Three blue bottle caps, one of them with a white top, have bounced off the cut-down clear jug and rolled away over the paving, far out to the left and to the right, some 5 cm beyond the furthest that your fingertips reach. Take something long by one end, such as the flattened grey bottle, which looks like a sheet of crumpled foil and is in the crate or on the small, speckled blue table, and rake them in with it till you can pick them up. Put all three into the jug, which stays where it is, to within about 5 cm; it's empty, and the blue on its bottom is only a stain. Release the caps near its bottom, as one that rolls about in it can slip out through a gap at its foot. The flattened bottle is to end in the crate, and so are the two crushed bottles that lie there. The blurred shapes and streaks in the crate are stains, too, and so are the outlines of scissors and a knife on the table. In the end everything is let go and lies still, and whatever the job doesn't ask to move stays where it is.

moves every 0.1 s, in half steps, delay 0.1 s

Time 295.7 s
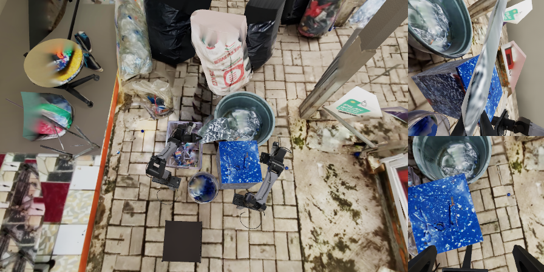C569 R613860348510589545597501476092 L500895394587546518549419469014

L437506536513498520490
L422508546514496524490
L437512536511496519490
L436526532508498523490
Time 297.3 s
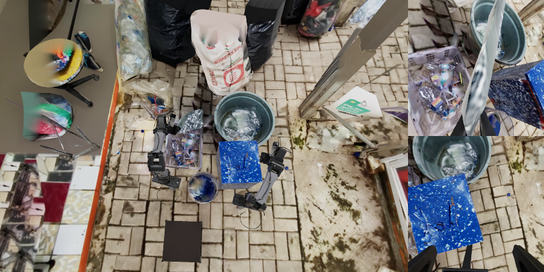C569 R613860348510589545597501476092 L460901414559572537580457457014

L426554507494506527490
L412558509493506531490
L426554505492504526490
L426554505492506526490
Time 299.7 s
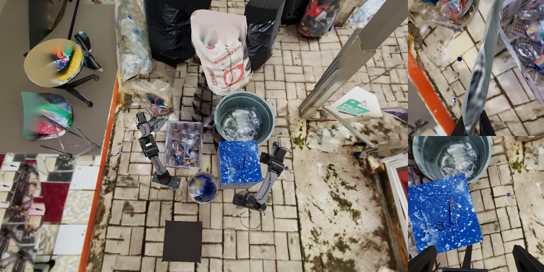C569 R613860348510589545597501476092 L394932428494595532579524444014

L425570513491508524490
L416580521490508528490
L431574510489506522490
L433576510489506522490
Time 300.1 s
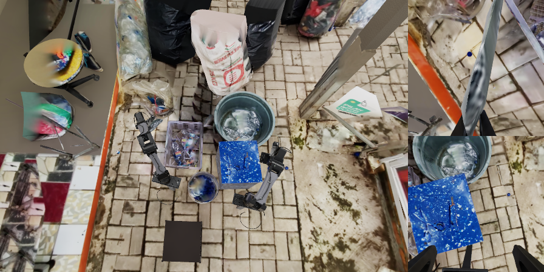C569 R613860348510589545597501476092 L385939432484594531573533440014

L429576515491506524490
L421584524492506527490
L435580514491504522490
L437582514491504524490
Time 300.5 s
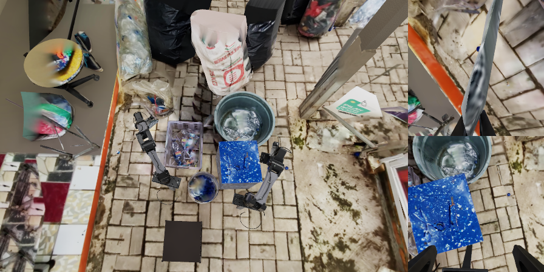C569 R613860348510589545597501476092 L377946437474592531566540437014

L438582519494506525490
L431590529496506527490
L442582517495504521490
L444586517495504521490
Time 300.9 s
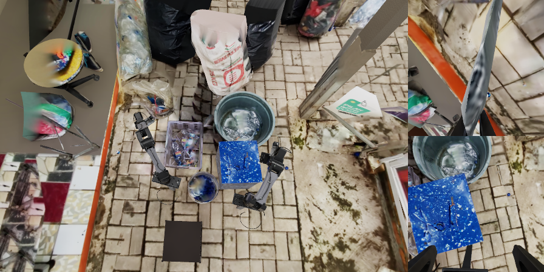C569 R613860348510589545597501476092 L370954443465588532558547434014

L442586519495504523490
L441592527498504525490
L451586513495502519490
L462584502494500515490
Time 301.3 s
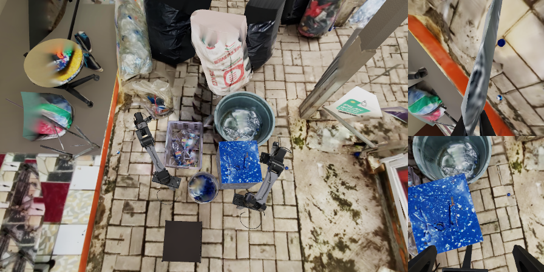C569 R613860348510589545597501476092 L363963449457583534550554433014

L465576499496500513490
L469572499496498513490
L473574494495498509490
L478572487493498507490
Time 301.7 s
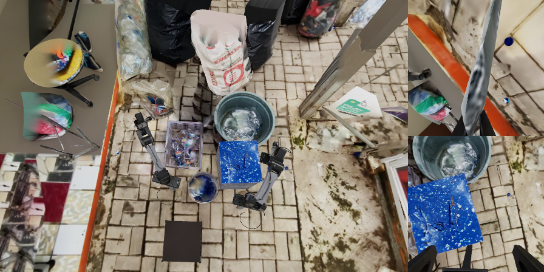C569 R613860348510589545597501476092 L360968452452580536546557432013

L482566487495498505490
L481564485495498505490
L483562484495498505490
L483564484495498505490
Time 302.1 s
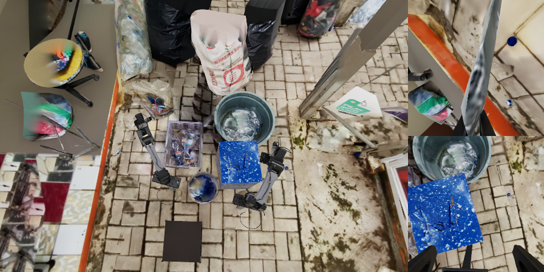C569 R613860348510589545597501476092 L359972454451579537544559432013

L483566482493498505490
L487560480492496503490
L488556475492496501490
L490550475492496501490
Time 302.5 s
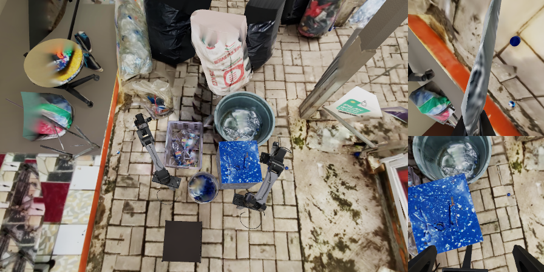C569 R613860348510589545597501476092 L358974455449578537542560432013

L490550475494496499490
L490550475494496499490
L492550475494496499490
L492552475494496499490
L492550475494496499490
L492552475492496499490
L492552475492496499490
L492552475492496499490
L494554471492496499490
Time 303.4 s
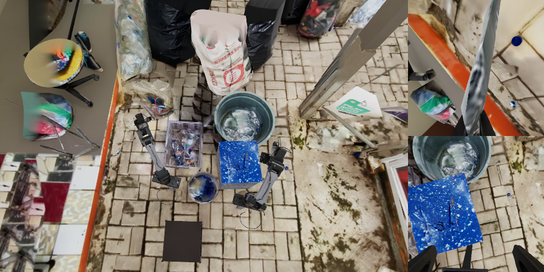C569 R613860348510589545597501476092 L357973455449577538542561432013

L496556470492496499490
L496550470492498499490
L492540477494498499490
L492536477494498499490
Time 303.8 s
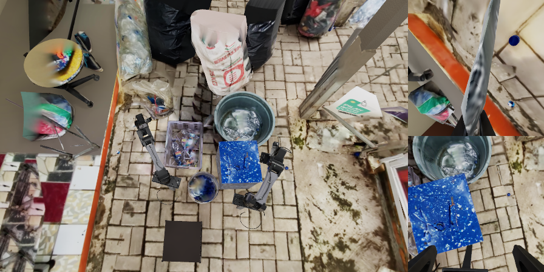C569 R613860348510589545597501476092 L357976455449578536542560432013

L492536477494496499490
L492536477494496499490
L492536477494496499490
L494536477494496499490
L494536477496496499490
L493532479
L493526483
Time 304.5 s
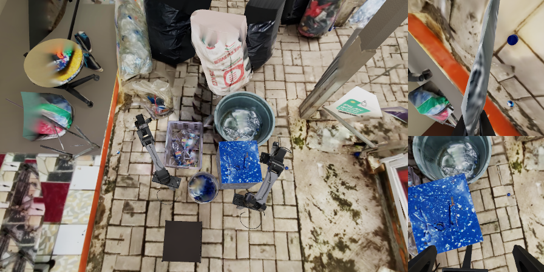C569 R613860348510589545597501476092 L357977454448578536542559431013

L493526483
L495526483
L495526483
L495526483
L493530479495498497490
L489534477493498497490
L488536475493498497490
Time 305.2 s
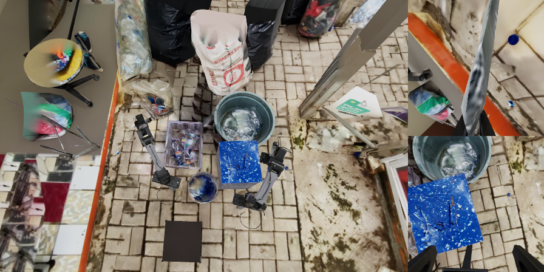C569 R613860348510589545597501476092 L357977454448578536542560431013

L488540475493498495490
L489538477493498495490
L491534481493498495490
L495536483493500495490
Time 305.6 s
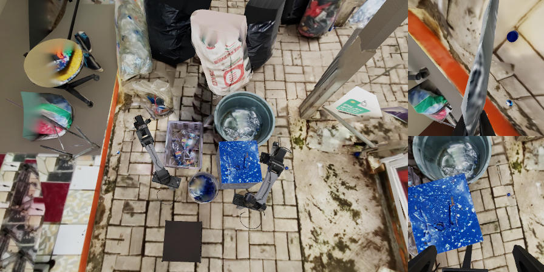C569 R613860348510589545597501476092 L355979452448578535543559432013

L499542480491500493490
L503544479491500493490
L503548477491500493490
L504548475491500493490
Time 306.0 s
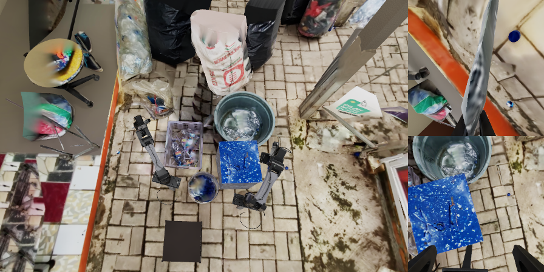C569 R613860348510589545597501476092 L354980453448578535543559432013

L503544477493500493490
L501544480493500495490
L501544482493500495490
L502540484495500495490
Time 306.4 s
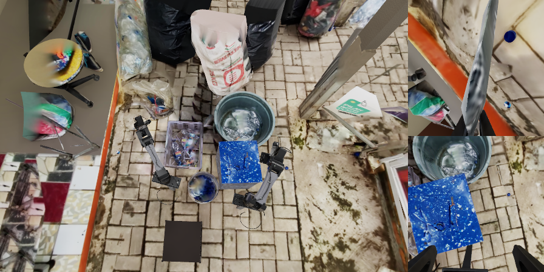C569 R613860348510589545597501476092 L354983452448579533544558431013

L502542484495500495490
L502544484495500495490
L502546484495500495490
L503552479493500495490
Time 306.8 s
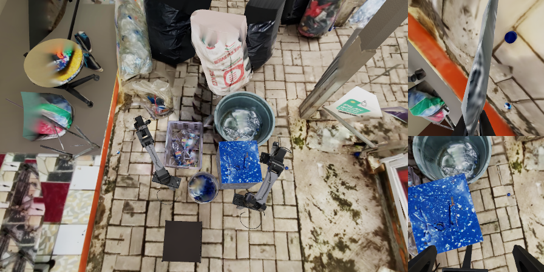C569 R613860348510589545597501476092 L354984453448578534543558431013

L500500500500500500490
L500500500
hold
hold
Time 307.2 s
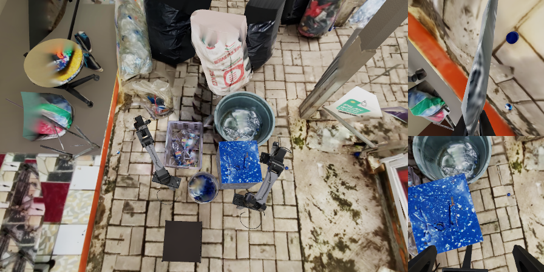C569 R613860348510589545597501476092 L354984453448578534543559432013

L507504483
L515504467
L528506441
L536504420
L530496433
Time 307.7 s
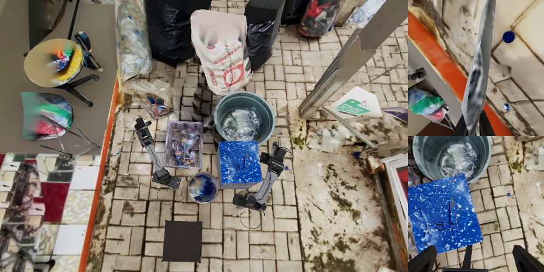C569 R613860348510589545597501476092 L356986449447577535543560433013

L530496431
L533498426
L530496433
L530494431
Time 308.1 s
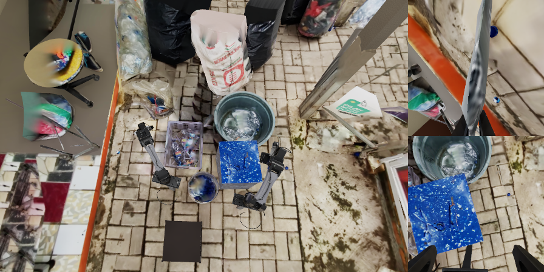C569 R613860348510589545597501476092 L361986438447577535543560432013

L533494424
L528492433
L530492429
L531492425
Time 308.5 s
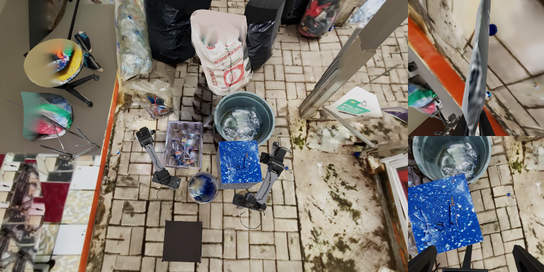C569 R613860348510589545597501476092 L366987428447577535543560432013

L528490431
L528492429
L529494425
L524492434
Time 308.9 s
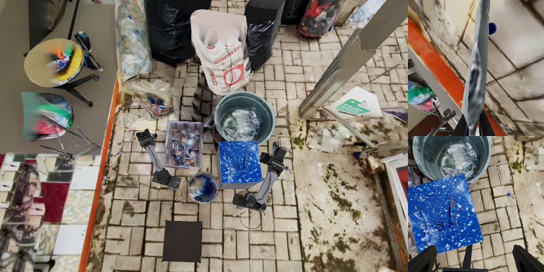C569 R613860348510589545597501476092 L371987419447577535543560432013

L528492429
L531492423
L526490431
L526490431
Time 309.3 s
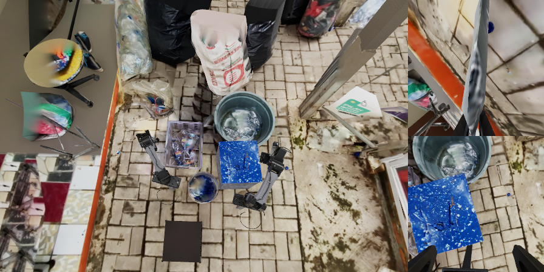C569 R613860348510589545597501476092 L375987408447578534543559432012

L528490429
L527490437
L529490435
L528490433
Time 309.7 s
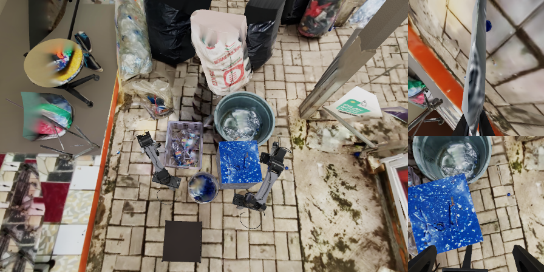C569 R613860348510589545597501476092 L380987397447578533544558431012

L526490442
L526494445
L523498452
L516480471
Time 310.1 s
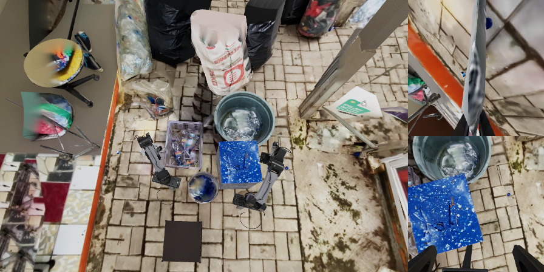C569 R613860348510589545597501476092 L383985390446578533543559432012

L511464480
L484430500504496499490
L456394517510492500490
L426390521512484500490
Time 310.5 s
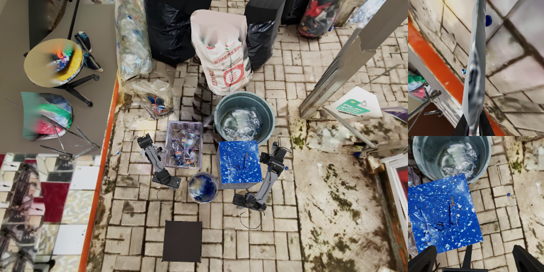C569 R613860348510589545597501476092 L382980388445576534543561433012

L415412511506480497490
L425458499497482490490
L433482500494484487490
L439488501494486487490
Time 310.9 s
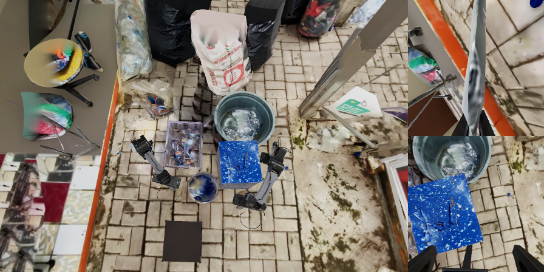C569 R613860348510589545597501476092 L366965394438571533548568444012

L463490497496490488490
L456486503499488490490
L447486508500486490490
L425482513503482491490
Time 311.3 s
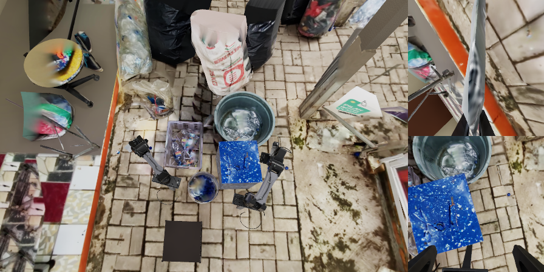C569 R613860348510589545597501476092 L357964395438574526553565445012

L442488507501484492490
L449506498498484488490
L452524491494484485490
L438528493493480483490
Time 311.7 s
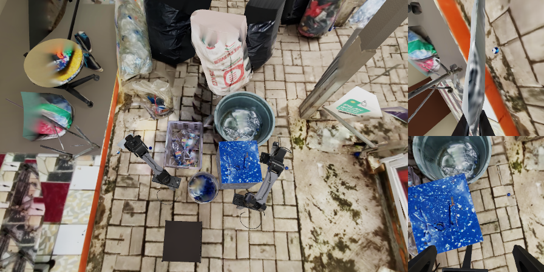C569 R613860348510589545597501476092 L344958400435572524556567452012

L455532486494484485490
L457538482491482483490
L455548483489482483490
L437554485487478484490
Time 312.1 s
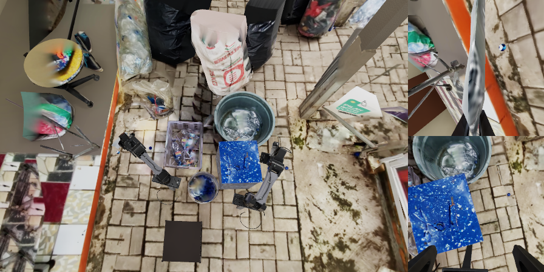C569 R613860348510589545597501476092 L334958402435573520560567456012

L457544480490480485490
L462554473488480486490
L464568473487482484490
L456578478488480486490
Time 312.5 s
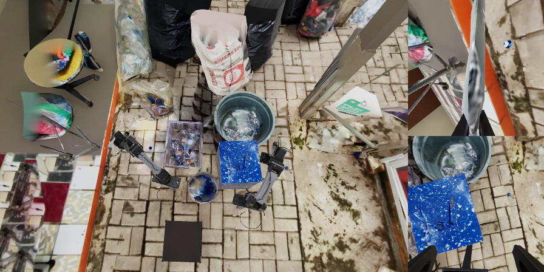C569 R613860348510589545597501476092 L323961404435575514565564459012

L473568472490484485490
L487564468490486487490
L496560472490488487490
L493560479493490491490
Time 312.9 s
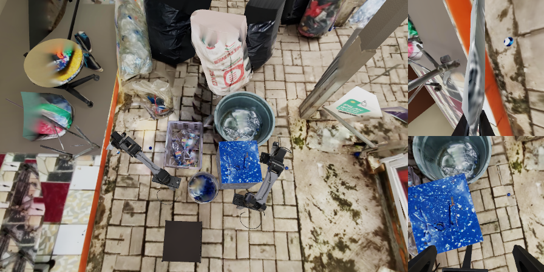C569 R613860348510589545597501476092 L315969404437577508570561462012

L496558476493490491490
L498552474493490491490
L498546474493490491490
L496540476495490493490
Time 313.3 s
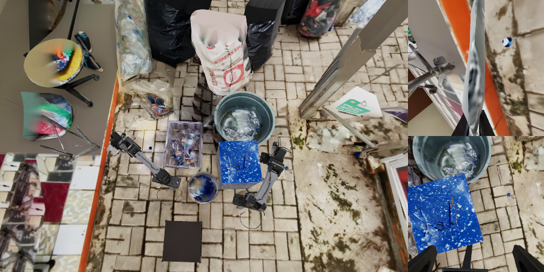C569 R613860348510589545597501476092 L314974404438578505571559462012

L501540478495492493490
L500542476495492493490
L502544475493492491490
L504538475495492493490
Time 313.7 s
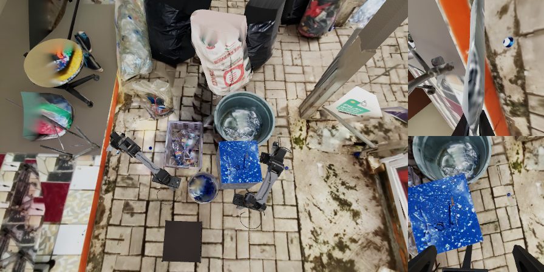C569 R613860348510589545597501476092 L312976404438578504572559463012

L506532475495494493490
L511528476495494493490
L511528476495494493490
L511528476495494493490
L509526476495494493490
L509526478495494493490
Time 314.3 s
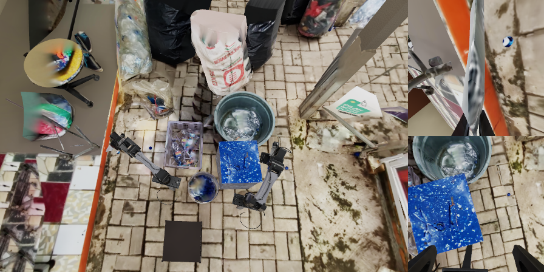C569 R613860348510589545597501476092 L311978404438579503572558463012

L509524480495494495490
L506520483497496496490
L506518485
L506518487
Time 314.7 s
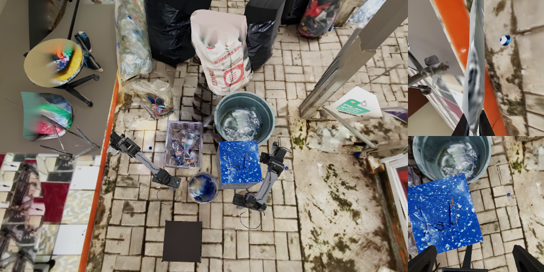C569 R613860348510589545597501476092 L312979403439579502573557463012

L506518487
L506518487
L506518487
L506518487
L506516487
L504514489
L505508491
L503506495
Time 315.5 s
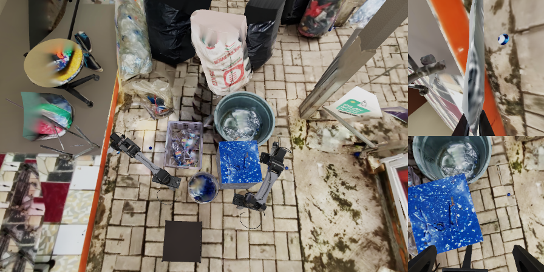C569 R613860348510589545597501476092 L312980402440580501574556464012

L503504495
L503504495
L503504495
L503504495
L503504495
L505504495
L501464496502498498490
L497422494504494497490
L494408489505492493490
L485388492507492493490
L482414499507492493490
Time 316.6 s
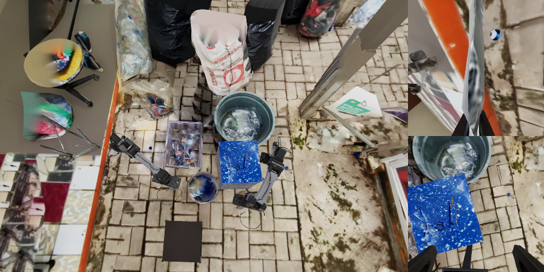C569 R613860348510589545597501476092 L314979398444583497578552465012

L488456500506494489490
L495476507506498489490
L501498510505500491490
L505518509503502491490
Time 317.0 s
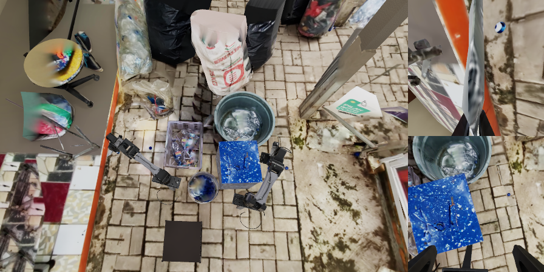C569 R613860348510589545597501476092 L311974395446584495581550469012

L508528511503502491490
L507534509503502491490
L509530507501502492490
L505520509503502493490
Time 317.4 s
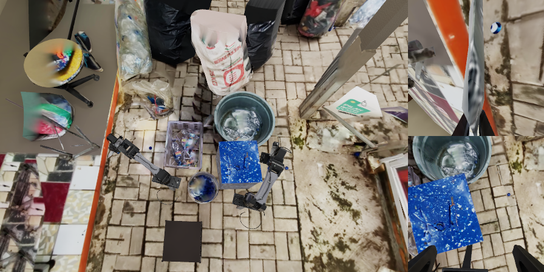C569 R613860348510589545597501476092 L312979395448585493583547469012

L502512512503502495490
L500510512503502495490
L502512512503504495490
L504514512503504493490
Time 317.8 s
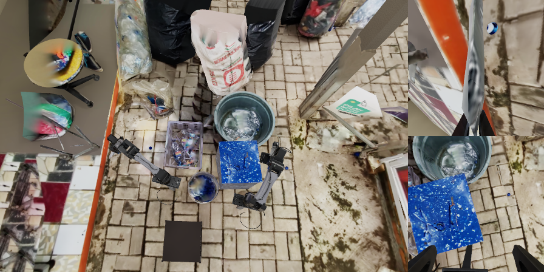C569 R613860348510589545597501476092 L312982395449586493583546469012

L504510512503504493490
L502504512503504495490
L502498512505504495490
L502498512505504495490
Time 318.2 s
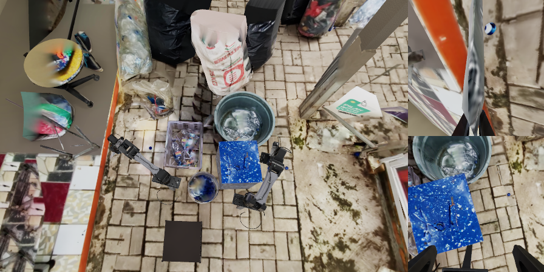C569 R613860348510589545597501476092 L313983395450586492583546469012

L502498512503504495490
L502498512503504495490
L502496512503504495490
L504498512503504495490
L504498512503504495490
L504498512503504495490
L504498512503504495490
L504498512503504495490
L503498510
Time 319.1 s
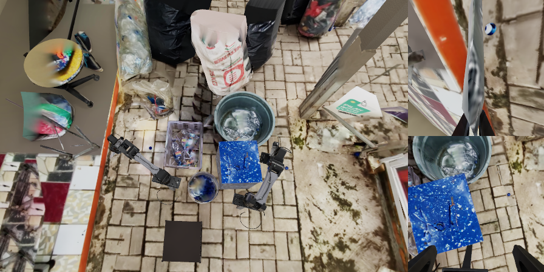C569 R613860348510589545597501476092 L312983395450586493584546469012

L503500508
L503500506
L503500504
hold
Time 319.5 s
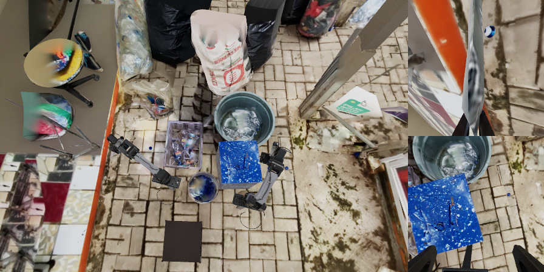C569 R613860348510589545597501476092 L313983396451587494584545469012

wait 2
L500506502
L500512502
L500514502
L502518502
L502522502
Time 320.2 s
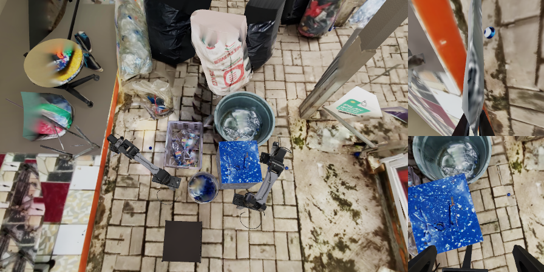C569 R613860348510589545597501476092 L312984396451587495584545469012

L502524500
L500500500
L500500500
hold
